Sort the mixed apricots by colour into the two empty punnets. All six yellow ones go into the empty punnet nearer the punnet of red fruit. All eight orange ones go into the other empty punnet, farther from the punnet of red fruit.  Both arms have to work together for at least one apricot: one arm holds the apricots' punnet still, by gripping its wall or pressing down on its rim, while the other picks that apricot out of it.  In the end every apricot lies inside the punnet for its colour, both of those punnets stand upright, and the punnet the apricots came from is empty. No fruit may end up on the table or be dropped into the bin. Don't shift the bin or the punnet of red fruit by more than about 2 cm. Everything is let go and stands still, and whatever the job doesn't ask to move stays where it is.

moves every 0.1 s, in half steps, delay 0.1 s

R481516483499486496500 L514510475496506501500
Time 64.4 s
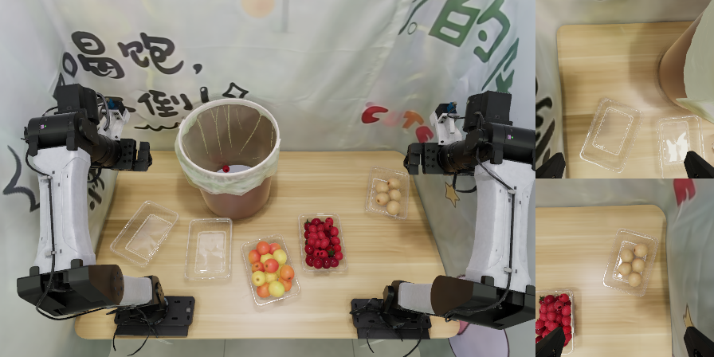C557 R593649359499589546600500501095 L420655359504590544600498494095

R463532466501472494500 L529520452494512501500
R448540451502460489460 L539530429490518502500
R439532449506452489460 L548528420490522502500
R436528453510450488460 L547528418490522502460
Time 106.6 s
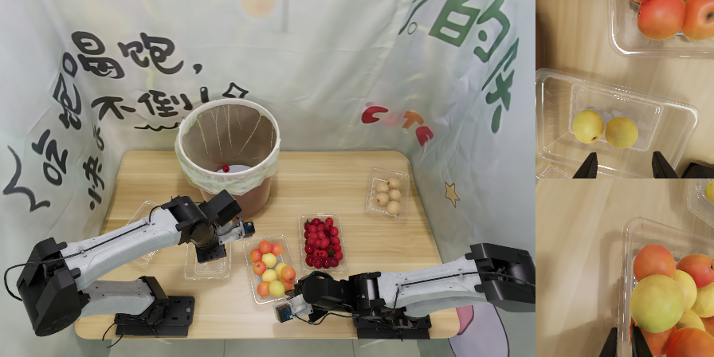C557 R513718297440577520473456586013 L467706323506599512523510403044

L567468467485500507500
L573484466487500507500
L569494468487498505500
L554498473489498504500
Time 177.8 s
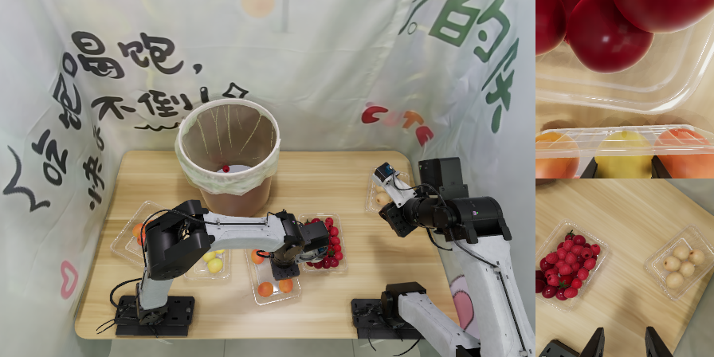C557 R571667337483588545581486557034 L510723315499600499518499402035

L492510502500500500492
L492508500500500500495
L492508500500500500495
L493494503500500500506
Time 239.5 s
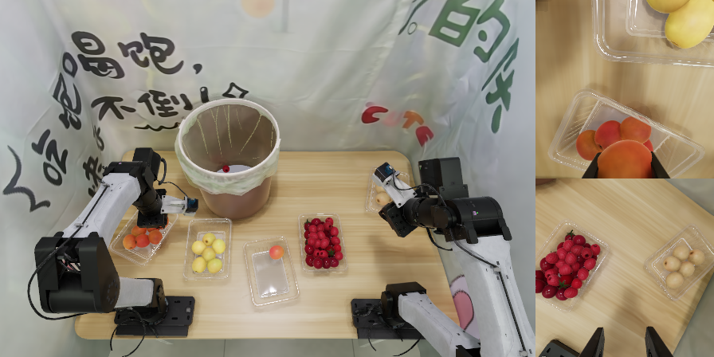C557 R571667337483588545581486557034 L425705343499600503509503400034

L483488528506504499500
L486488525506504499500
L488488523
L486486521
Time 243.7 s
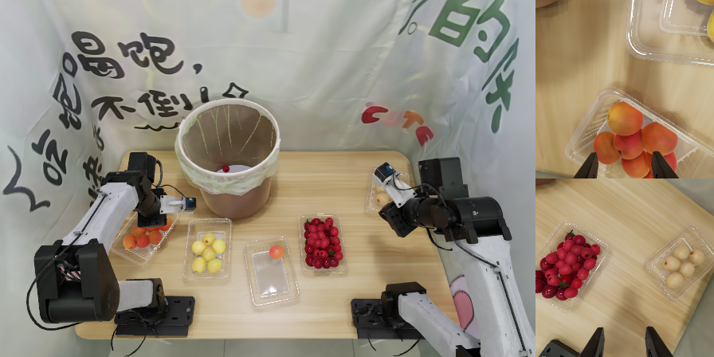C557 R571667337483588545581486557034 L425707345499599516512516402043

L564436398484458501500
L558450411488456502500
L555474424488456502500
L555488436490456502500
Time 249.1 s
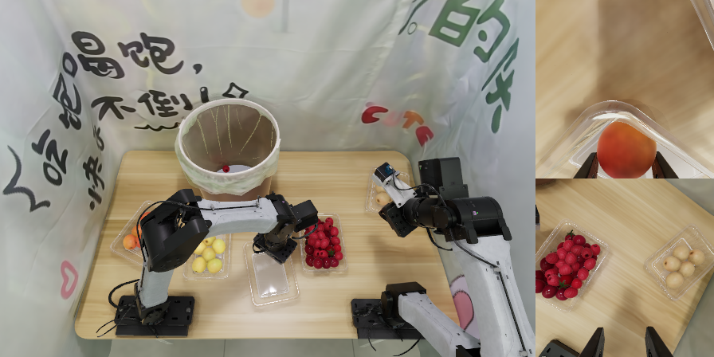C557 R571667337483588545581486557034 L506723325499600497579500439042

L498512502502498498492
L494510501502498500492
L492510502500498500492
L492508502500498502492
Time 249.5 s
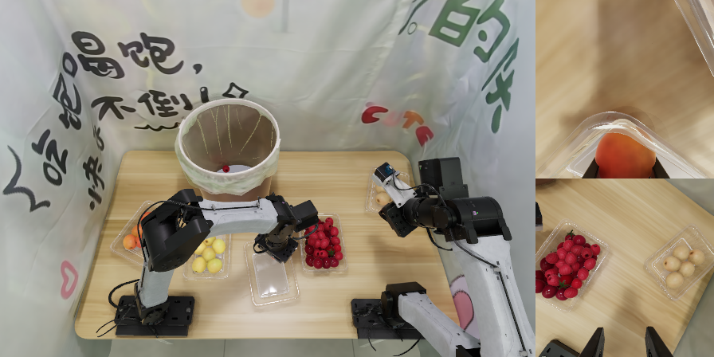C557 R571667337483588545581486557034 L507724325500600498579499439034

L492508500500498502495
L492508500500498502495
L494494499500498502506
L494478499
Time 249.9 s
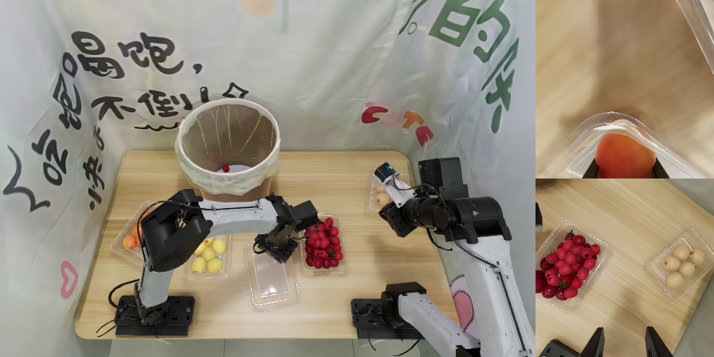C557 R571667337483588545581486557034 L507724325500600498579499439034

L490444500
L485410499
L466390484502484500500
L447384467503468495500
L426398455502456498500
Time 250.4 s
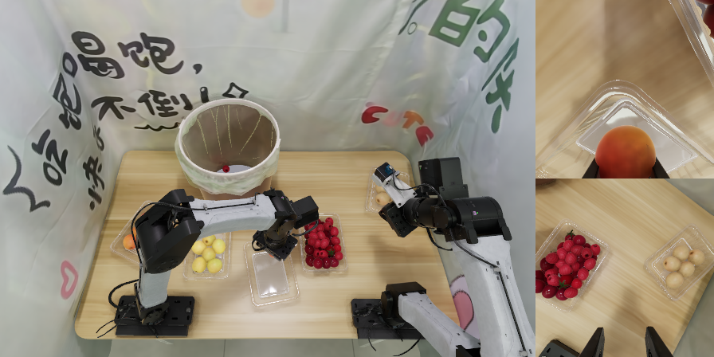C557 R571667337483588545581486557034 L505715324500600498581499442034

L419422448500454502500
L420440452499452506500
L420446456497450507500
L414450466499450504500
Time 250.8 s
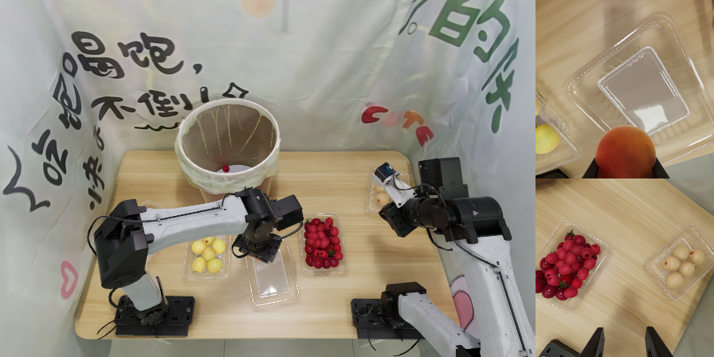C557 R571667337483588545581486557034 L495703317501600499592498461034

L409454471500448502500
L402470478500448502500
L402484486498448502500
L400496499499446504500
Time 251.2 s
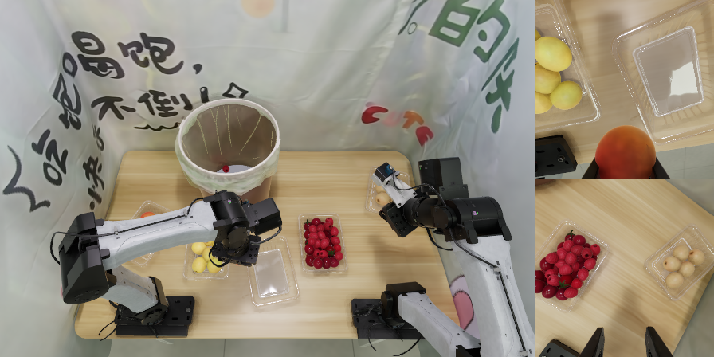C557 R571667337483588545581486557034 L482697313502600499599498483034

L403500502499448504500
L406500510500452502500
L407500514500454502500
L408500522500456502500
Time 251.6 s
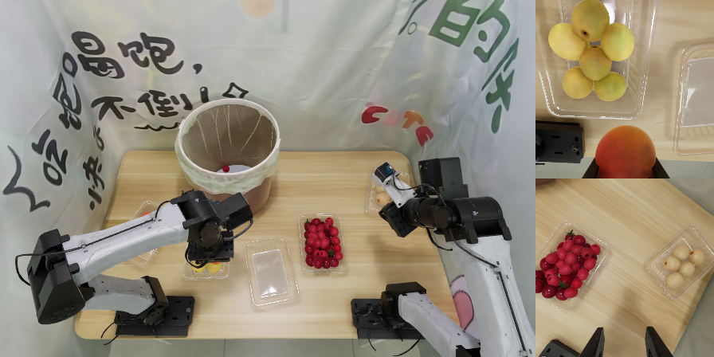C557 R571667337483588545581486557034 L468699314501600499599499511034

L411502523500458502500
L414502527500462502500
L414502529500468502500
L417500532500470502500
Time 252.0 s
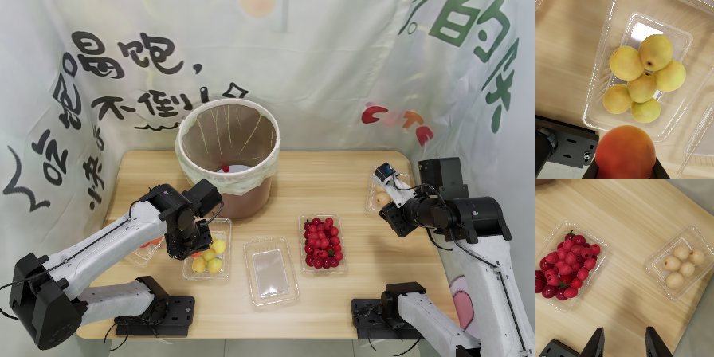C557 R571667337483588545581486557034 L454700320501600499593499537034

L419502532500474502500
L420502530500478502500
L424504529500482502500
L420504519502494502500
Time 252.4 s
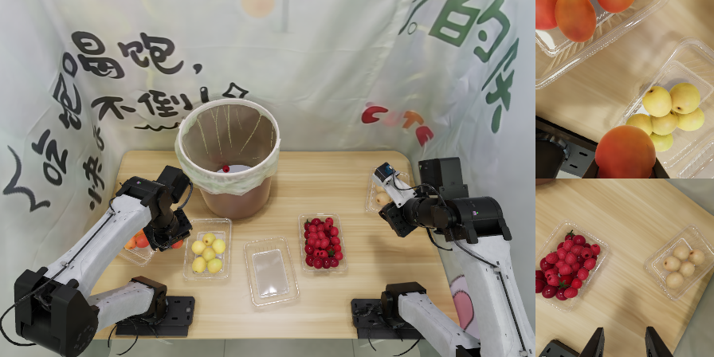C557 R571667337483588545581486557034 L441701326501600499583500556034

L417506512
L419506503502510502500
L429504501502514502500
L442502503502516502500
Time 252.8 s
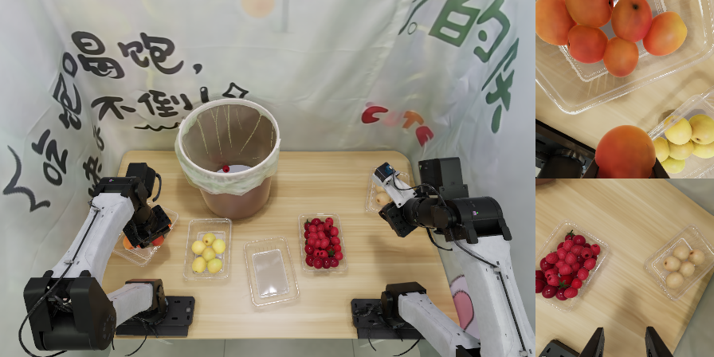C557 R571667337483588545581486557034 L428702328502600499578500563034

L452502503502516502500
L460502502502514502500
L466500503502512502500
L472498501502510502500
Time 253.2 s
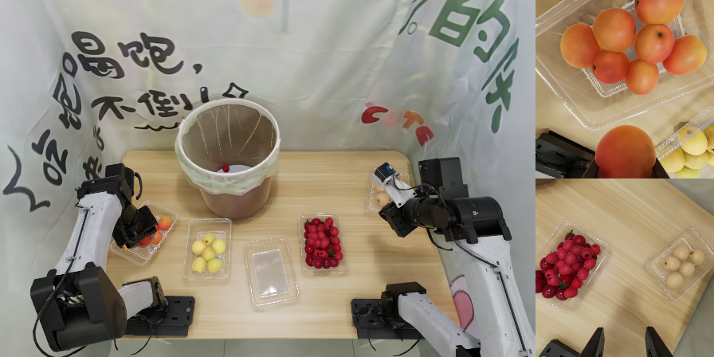C557 R571667337483588545581486557034 L420703329502600499580499561034

L476498501502510502500
L478498502502508502500
L478498502502506502500
L480498502
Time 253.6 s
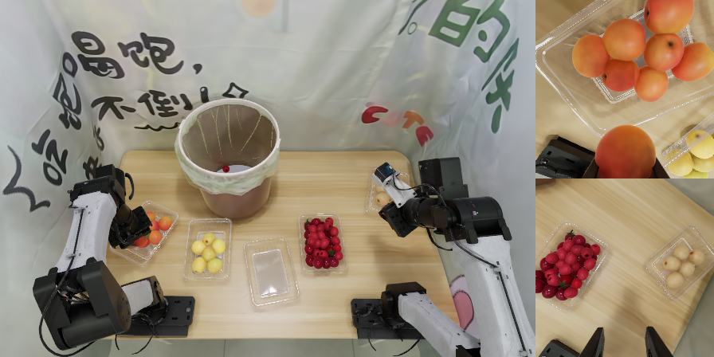C557 R571667337483588545581486557034 L417704328502600499581499559034

L482496503
L486494503503504504500
L491494504
L493492503
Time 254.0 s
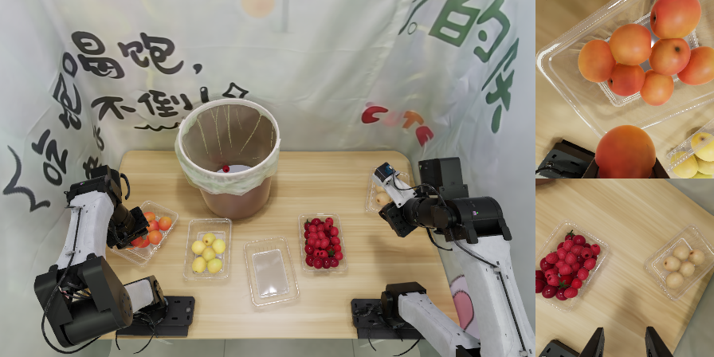C557 R571667337483588545581486557034 L415704328502600499581499558034

L493492503
L492492502
L493492503
L493494503
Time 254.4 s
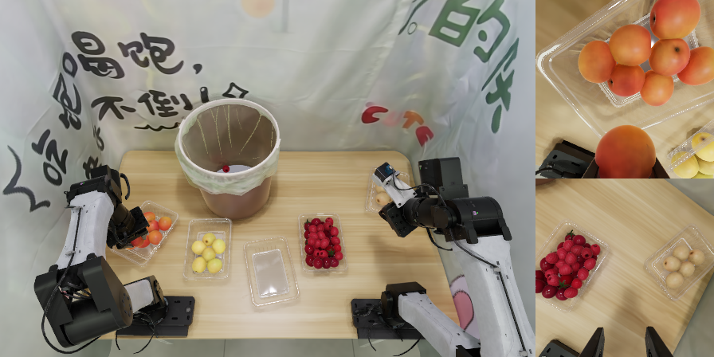C557 R571667337483588545581486557034 L415704328502600499582499558034

L494494503
L494494503
L497494505
L499494504
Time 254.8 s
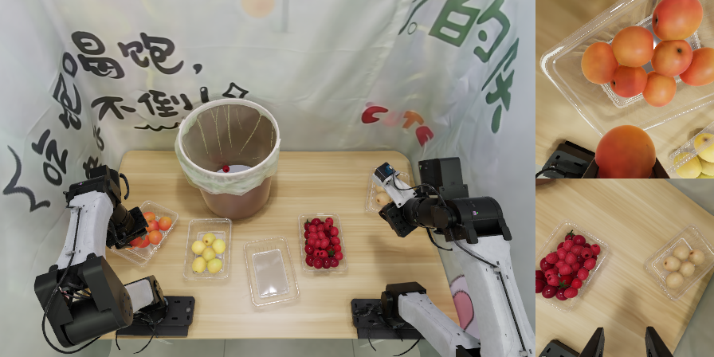C557 R571667337483588545581486557034 L414704328501600499582500557034

L500496502
hold
hold
hold
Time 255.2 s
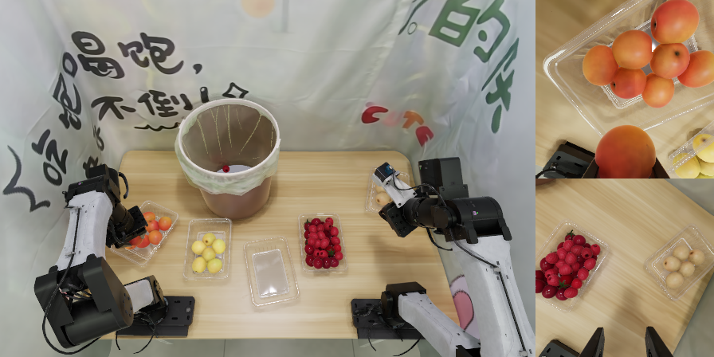C557 R571667337483588545581486557034 L414704329501600500582500557034

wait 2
L504526499500484498500
L506552499500468498500
L506578497500458498500
L506590497500452498500
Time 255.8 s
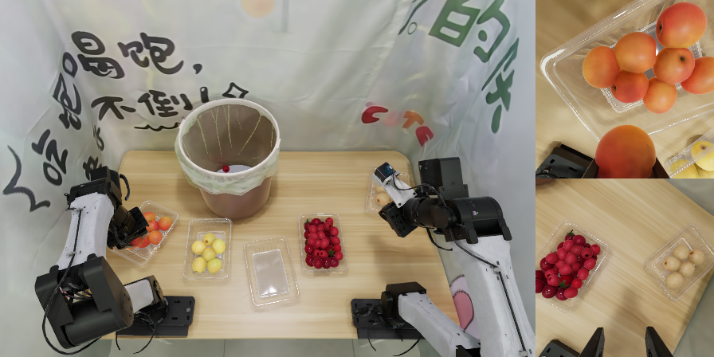C557 R571667337483588545581486557034 L414707329501600500578500563034

L503570506502464500500
L500552510502476500500
L500538512504488499500
L503538506502494500500
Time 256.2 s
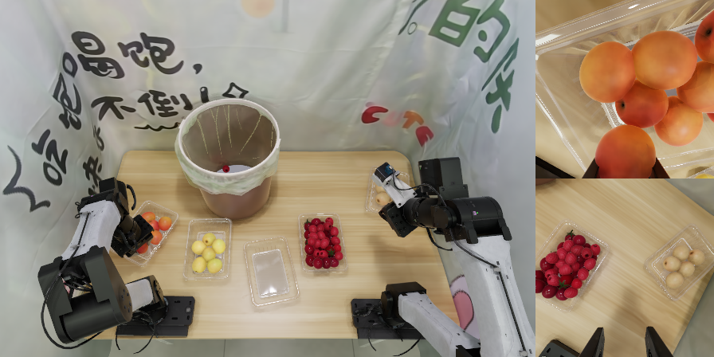C557 R571667337483588545581486557034 L414716329500600500567500575034

L506532497500496498514
L506524497498498498509
L506518497
L505516495
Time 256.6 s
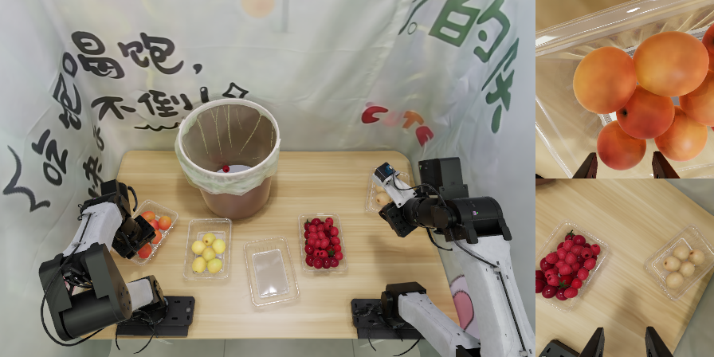C557 R571667337483588545581486557034 L414719330500600502565499576044

L507514493
L508514490495498497500
L508512490
L506460491
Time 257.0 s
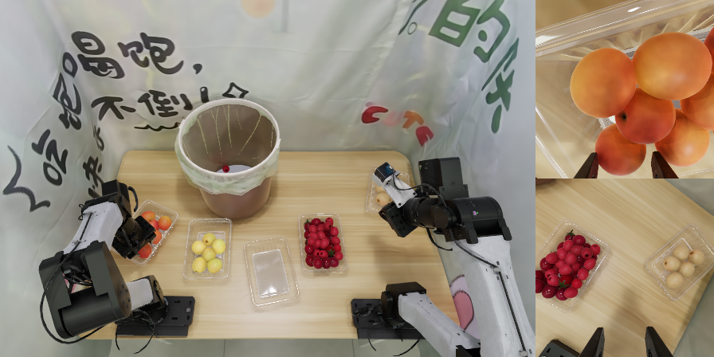C557 R571667337483588545581486557034 L414720329500600501565499576043

L506406491
L509362482500500498517
L514346467500500500517
L524368443493500495510
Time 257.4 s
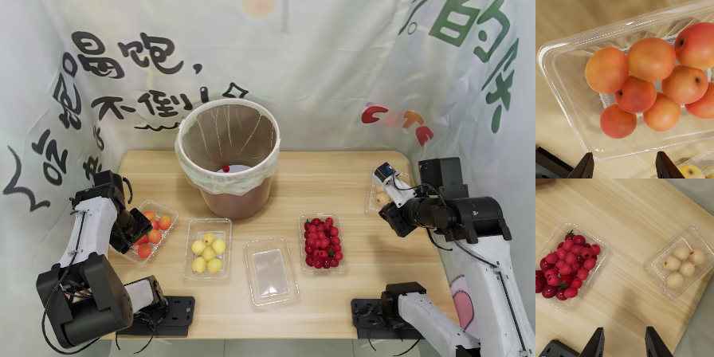C557 R571667337483588545581486557034 L413706331499600505565497576054

L529392427487500494500
L523434439484500493500
L518466456487500494500
L511488471491500496500
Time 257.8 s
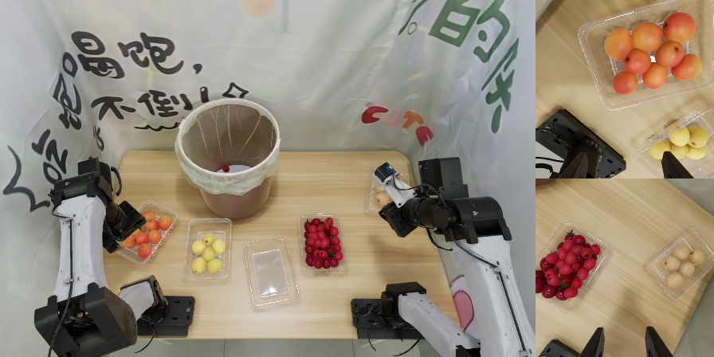C557 R571667337483588545581486557034 L416691325499600503565498576059

L507492484
L504492491
L503492493
L503492495
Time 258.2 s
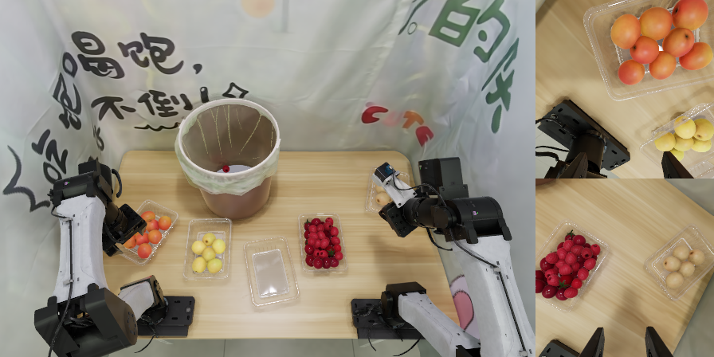C557 R571667337483588545581486557034 L417690322501600500565500576059

L502492500
L500494502
L500496502
hold
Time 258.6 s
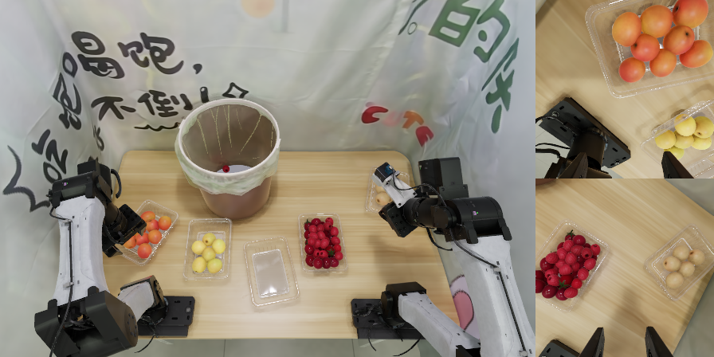C557 R571667337483588545581486557034 L417690322501600500565500576059

hold
hold
hold
hold
